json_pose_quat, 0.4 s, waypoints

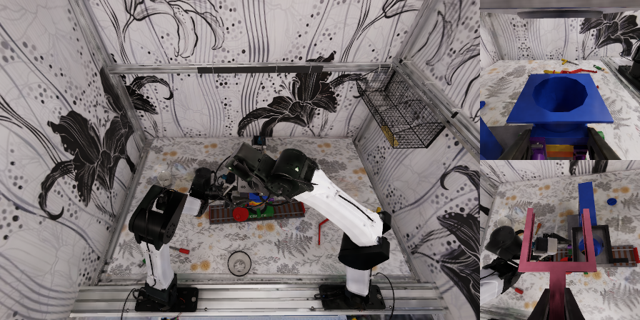R 253 30 355, 61 19 -77, 5 -98 -20, 15. L 326 31 148, 3 -99 -13, -100 -3 0, 54. Camera -129 58 897, 64 0 -77, -1 -100 -1
{"right": {"position": [0.253, 0.030, 0.355], "rotation": [0.103, -0.940, 0.007, -0.326], "gripper": 0.015}, "left": {"position": [0.326, 0.031, 0.148], "rotation": [0.459, 0.538, -0.524, 0.474], "gripper": 0.054}}

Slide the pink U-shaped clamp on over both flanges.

{"right": {"position": [0.213, 0.030, 0.335], "rotation": [0.078, -0.938, 0.025, -0.338], "gripper": 0.000}, "left": {"position": [0.323, 0.033, 0.139], "rotation": [0.463, 0.560, -0.514, 0.456], "gripper": 0.014}}
